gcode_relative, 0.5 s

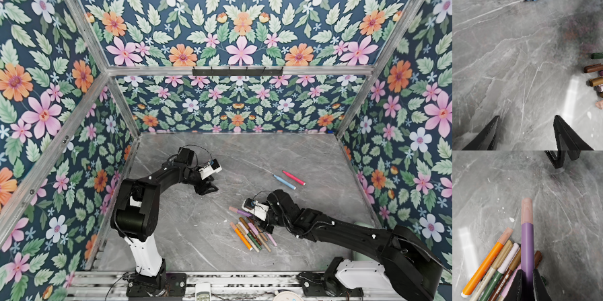R 219 -42 95, 34 61 -71, 92 -38 12, 14. L 367 119 87, 15 -69 -71, -93 -34 13, 56. Camera -113 57 903, 64 1 -77, 0 -100 -1

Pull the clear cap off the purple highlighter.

T1 G91 G1 X46.7 Y-15.9 Z9.0 A0.0 B-2.7 C7.6 S0.0
T2 G91 G1 X-13.5 Y-13.5 Z15.6 A-2.0 B3.0 C-6.3 S56.4
